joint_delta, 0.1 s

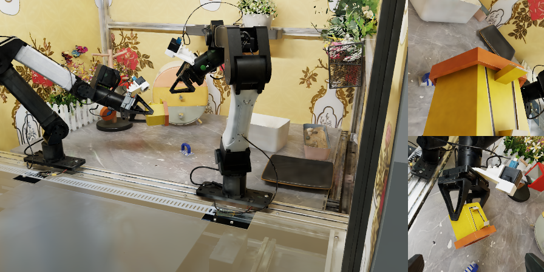R joints 31 67 64 -48 -45 -63, 185 -55 276, 2 84 -55, 92 20 33, 94. L joints -37 58 19 12 35 -26, 183 51 155, 25 -89 -37, -66 -44 61, 68. Camera -887 -568 528, 87 34 -34, 37 -93 0

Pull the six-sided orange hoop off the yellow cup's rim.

R501483491490506511501 L495503487638525600490
